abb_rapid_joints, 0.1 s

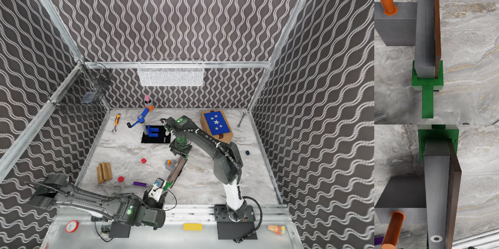R joints 44 115 107 -84 -9 71, 251 -26 149, -15 9 -99, -46 -89 -1, 46. L joints -100 69 35 -34 -45 -63, 79 52 112, 65 -38 -66, -47 -88 4, 34. Camera -105 -61 883, 62 0 -79, 0 -100 1
T_ROB_R: MoveAbsJ [43.9,115.1,106.7,-83.9,-9.4,71.1], vmax, fine, tool0;
T_ROB_R: g_MoveTo 46.2;
T_ROB_L: MoveAbsJ [-100.1,68.6,35.3,-34.3,-45.2,-63.1], vmax, fine, tool0;
T_ROB_L: g_MoveTo 34.0;

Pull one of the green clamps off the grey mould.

T_ROB_R: g_MoveTo 46.1;
T_ROB_L: MoveAbsJ [-101.0,69.6,33.4,-35.3,-45.8,-64.9], vmax, fine, tool0;
T_ROB_L: g_MoveTo 33.6;
